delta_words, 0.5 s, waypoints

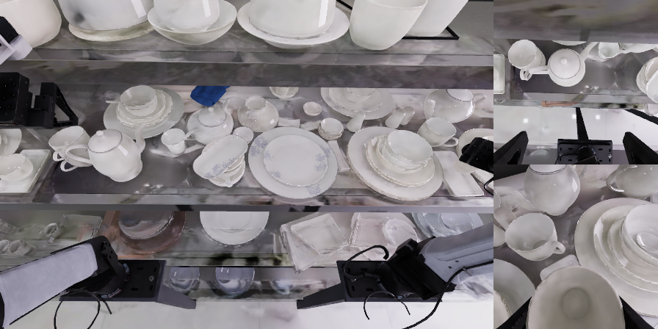R 630 452 360, 41 59 69, 86 0 -51, 72. L -333 256 269, 0 88 47, 100 -1 2, 95. Camera 566, 1 81 58, 100 -1 0

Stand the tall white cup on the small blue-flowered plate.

R right 2 up 3 tipright 1 close 7
